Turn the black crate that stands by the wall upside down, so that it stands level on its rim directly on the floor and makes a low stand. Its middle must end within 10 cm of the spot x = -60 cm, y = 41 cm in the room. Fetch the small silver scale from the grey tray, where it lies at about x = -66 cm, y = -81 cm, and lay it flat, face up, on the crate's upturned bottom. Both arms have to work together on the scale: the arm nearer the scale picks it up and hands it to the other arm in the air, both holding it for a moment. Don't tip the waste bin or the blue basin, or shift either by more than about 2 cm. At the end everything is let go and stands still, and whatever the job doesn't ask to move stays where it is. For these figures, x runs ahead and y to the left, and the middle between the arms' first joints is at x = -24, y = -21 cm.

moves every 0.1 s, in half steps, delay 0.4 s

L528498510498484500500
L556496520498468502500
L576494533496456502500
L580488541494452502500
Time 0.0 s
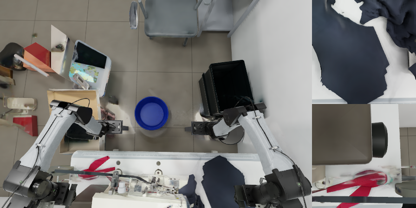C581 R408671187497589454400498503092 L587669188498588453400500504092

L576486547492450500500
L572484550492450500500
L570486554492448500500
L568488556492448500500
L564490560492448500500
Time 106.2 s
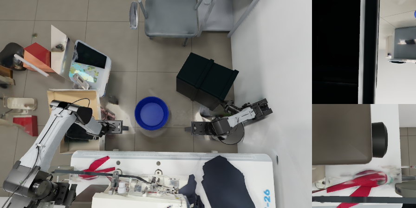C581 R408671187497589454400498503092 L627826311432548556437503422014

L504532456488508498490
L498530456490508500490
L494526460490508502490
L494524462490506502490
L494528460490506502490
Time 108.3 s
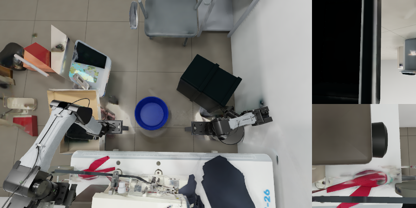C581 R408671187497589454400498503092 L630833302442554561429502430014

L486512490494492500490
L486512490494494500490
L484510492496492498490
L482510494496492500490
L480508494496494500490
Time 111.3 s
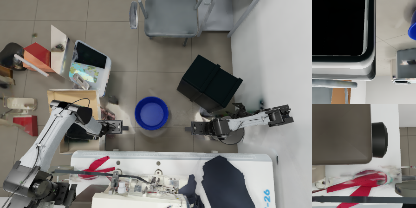C581 R408671187497589454400498503092 L638808296447567551433503426078

L534486544510470460500
L534486544510470460500
L536488546510468460500
L536488546508468460500
L538488548510468458500
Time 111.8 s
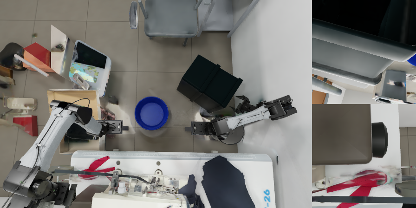C581 R408671187497589454400498503092 L644801307456576547454526415083

L544490548510470458500
L544488548510470458500
L544490550510470456500
L550490554512468454505
L550488556512468454505
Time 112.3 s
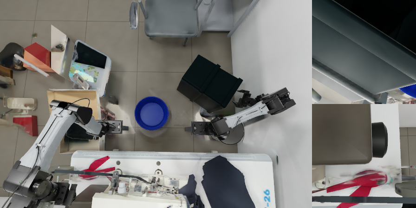C581 R408671187497589454400498503092 L648801318465581546481542411083

L554486556512468454500
L558486560512470454500
L558490560514470454500
L554494558512468454500
L550500556512468454500
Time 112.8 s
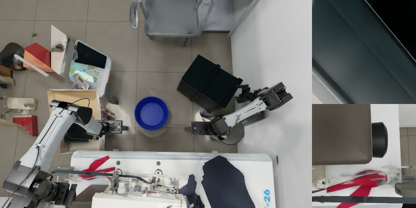C581 R408671187497589454400498503092 L651802327474584547510551414088

L544510554510468456500
L538520550510470458500
L532532546508470460500
L524548540506470462500
L524556542506470462500
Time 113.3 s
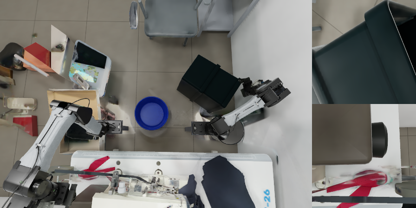C581 R408671187497589454400498503092 L659799339488584553542553426088

L520574528502478472500
L512584512498488484500
L508586498498496492500
L506574492498500494500
L508560494
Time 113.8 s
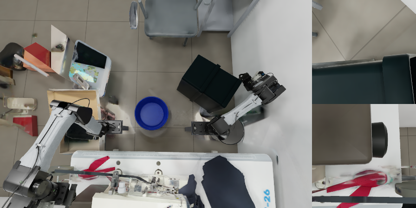C581 R408671187497589454400498503092 L664802350497581559566546441088

L512550496
L512544498
L510542496
L508536494
L506534494
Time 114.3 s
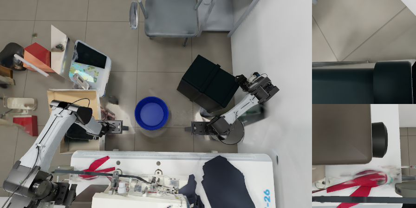C581 R408671187497589454400498503092 L664814351497580559572543445088

L508534494
L508538494
L506542492
L504536492
L504530492
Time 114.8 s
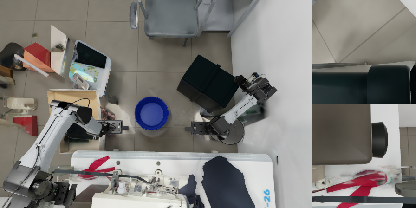C581 R408671187497589454400498503092 L665818352498580560573542446088

L506524494
L508522494
L506522494
L506522492
L502520492
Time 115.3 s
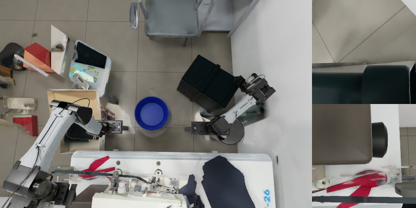C581 R408671187497589454400498503092 L665820352498580560572542446088

L502512494
L506504498
L508498500
L506498500
hold
hold
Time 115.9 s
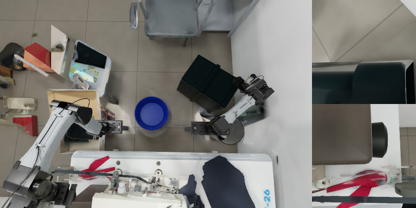C581 R408671187497589454400498503092 L665823351499581559573541445088

hold
L494500502
L488500506
L486502506
L478504506
L472504508
L468506506496500506500
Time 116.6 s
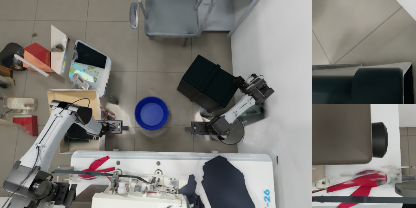C581 R408671187497589454400498503092 L666823352500581559573540445088

L468506504496500506500
L470504502496500506500
L470504502496500506500
L470502504498500506500
L470500508
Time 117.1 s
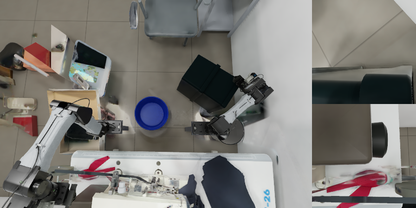C581 R408671187497589454400498503092 L665823353501580560574539446088

L468500508498500506500
L464500508496500506500
L462500508496498506500
L460498508496498504500
L458498510496498504500
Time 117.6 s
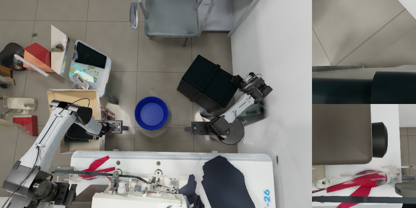C581 R408671187497589454400498503092 L663823354501580560574539446088

L452498512494496506500
L446498516492496506500
L440500518494494506500
L434500520494494506500
L432504520494492506500
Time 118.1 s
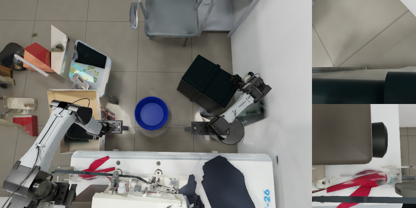C581 R408671187497589454400498503092 L661823356501579561574540447088

L430506518492492506500
L428508514492492506500
L430510510490494506500
L424514509490494506500
L416514513490492508500
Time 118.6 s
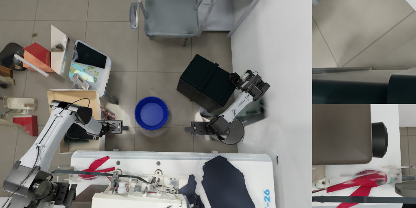C581 R408671187497589454400498503092 L657822360500578562575541448088

L406514517490490510500
L398514519490488510500
L390516519492486512500
L386516519492484512500
L500500500500500500500
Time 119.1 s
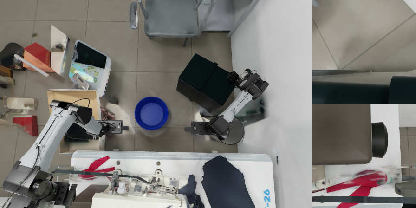C581 R408671187497589454400498503092 L655821361503579562576539447090

L500500500
L496502500
L492500504
L492500504
L486504490496494510500
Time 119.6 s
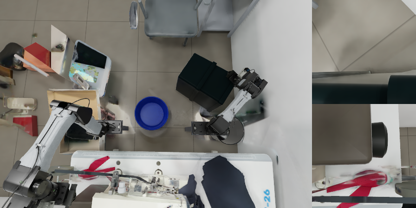C581 R408671187497589454400498503092 L654821363505579562575537446090

L480510476492490520500
L452514484492490518500
L424518493498492512500
L404522503498494508500
L380524511494492512500
L352528519490490516500
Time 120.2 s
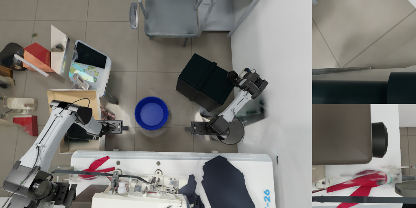C581 R408671187497589454400498503092 L653822362502580560574539446090

L354530517490488520500
L362534507490486524500
L354534507490484526500
L348534509490482524500
L362534501490484524500
